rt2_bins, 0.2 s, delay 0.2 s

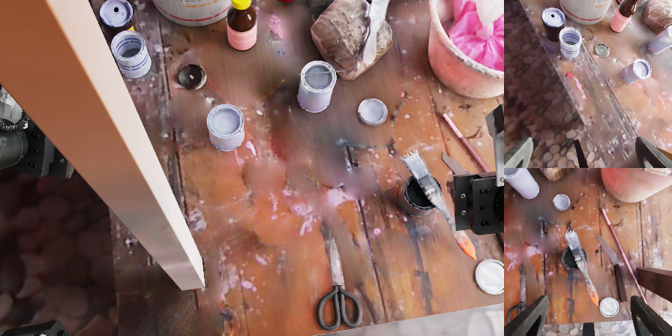R 263 -250 203, 49 7 -87, 19 -98 3, 78. L 300 316 200, 55 -29 -78, -29 -95 14, 94. Camera 21 30 956, 31 3 -95, 8 -100 0

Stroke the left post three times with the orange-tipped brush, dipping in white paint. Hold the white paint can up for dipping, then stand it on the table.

0 128 128 117 128 125 136 81 132 120 117 122 118 114 0
